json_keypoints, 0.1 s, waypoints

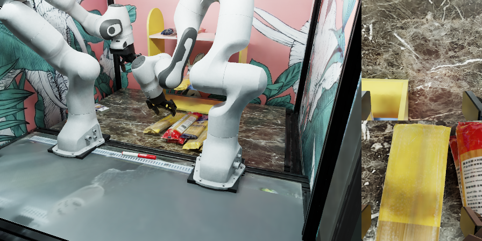R 263 28 69, 48 -15 -86, -14 -99 10, 85. L 353 251 241, 26 -1 -96, 0 100 -1, 85. Camera -897 -459 598, 86 30 -41, 33 -94 0
{"right": {"points": [204.6, 46.3, 172.6, 270.0, 79.8, 64.2, 255.4, -23.6, 74.2]}, "left": {"points": [321.8, 252.4, 356.5, 353.5, 303.1, 240.1, 353.3, 198.4, 241.4]}}

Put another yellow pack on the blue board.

{"right": {"points": [206.9, 52.5, 138.5, 273.5, 80.9, 29.4, 252.2, -21.3, 40.2]}, "left": {"points": [321.3, 252.0, 356.6, 353.2, 302.7, 240.2, 352.9, 198.1, 241.6]}}
